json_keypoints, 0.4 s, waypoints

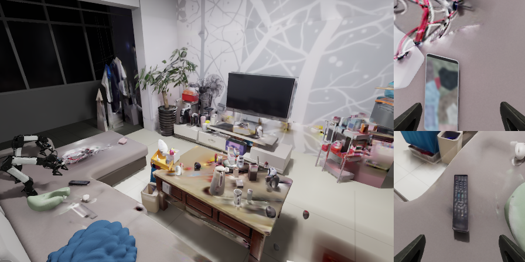R 288 -352 160, 47 -66 -58, -81 -59 1, 91. L 359 299 121, 24 -50 -83, -90 -43 -1, 93. Camera -233 -2478 1366, 73 55 -40, 60 -80 0
{"right": {"points": [231.5, -272.7, 230.2, 333.0, -319.5, 159.5, 243.0, -384.5, 160.6]}, "left": {"points": [329.5, 358.6, 220.8, 307.7, 274.8, 120.4, 409.5, 323.4, 121.1]}}

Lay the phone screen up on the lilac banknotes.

{"right": {"points": [230.9, -272.0, 228.8, 332.2, -319.3, 158.2, 242.3, -384.2, 159.8]}, "left": {"points": [323.5, 357.0, 235.9, 302.2, 274.7, 133.9, 404.9, 324.2, 136.1]}}
